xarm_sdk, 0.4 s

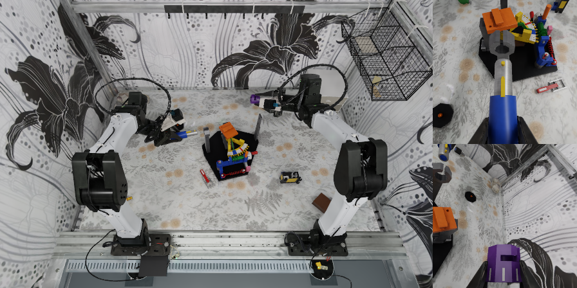R 464 -112 244, 40 88 -27, 67 -8 74, 33. L 358 190 163, 18 -69 -70, -97 -24 -1, 26. Camera -125 39 903, 52 1 -86, 0 -100 -1
right.set_servo_cartesian([463.9, -112.1, 244.2, 110.3, -38.3, 142.7])
right.set_gripper_position(304)
left.set_servo_cartesian([358.1, 190.3, 163.2, -179.0, -45.2, -76.6])
left.set_gripper_position(240)

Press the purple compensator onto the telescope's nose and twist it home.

right.set_servo_cartesian([428.6, -33.5, 223.3, 102.9, -23.3, 159.7])
right.set_gripper_position(0)
left.set_servo_cartesian([362.2, 182.5, 149.7, -180.9, -45.1, -74.6])
left.set_gripper_position(0)
